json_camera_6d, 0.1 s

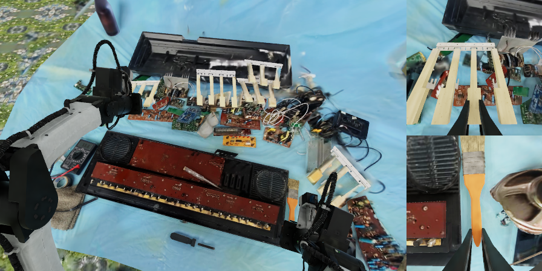R 252 270 607, 8 17 98, 96 25 -12, 16. L -237 -115 753, 10 -20 97, 99 0 -10, 14. Camera 682, 0 -49 -87
{"right": {"position": [0.252, 0.270, 0.607], "rotation": [0.267, -0.953, 0.144, 0.960, 0.251, -0.121], "gripper": 0.016}, "left": {"position": [-0.237, -0.115, 0.753], "rotation": [-0.022, -0.980, -0.199, 0.995, -0.001, -0.104], "gripper": 0.014}}

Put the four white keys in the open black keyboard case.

{"right": {"position": [0.254, 0.238, 0.561], "rotation": [0.265, -0.957, 0.118, 0.959, 0.248, -0.141], "gripper": 0.000}, "left": {"position": [-0.219, -0.110, 0.716], "rotation": [0.130, -0.946, -0.298, 0.969, 0.185, -0.165], "gripper": 0.000}}
